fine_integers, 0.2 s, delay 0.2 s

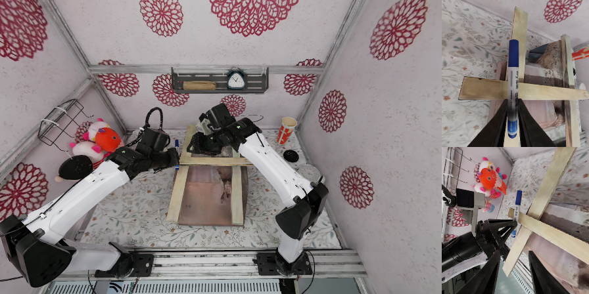R 331 35 312, 20 71 -68, 34 -70 -63, 46. L 346 123 236, 59 -23 -77, 6 -94 33, 15. Camera -59 -61 796, 64 -1 -77, -1 -100 0
33071,3454,31210,-23297,-3123,-4156,4593,34625,12335,23645,26912,2367,8660,1483

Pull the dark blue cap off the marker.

33587,3602,30469,-23524,-2902,-4083,4590,27585,6250,25872,24018,6100,7857,0
